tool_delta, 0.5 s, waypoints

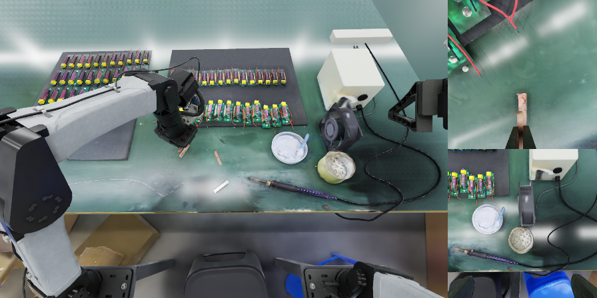R 324 269 195, 0 89 46, 100 0 0, 92. L -139 532 282, 1 100 2, 88 0 -48, 6. Camera 573, -2 90 44, 100 2 0

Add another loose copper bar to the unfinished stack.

R500500500500500500500 L495500521500497500494
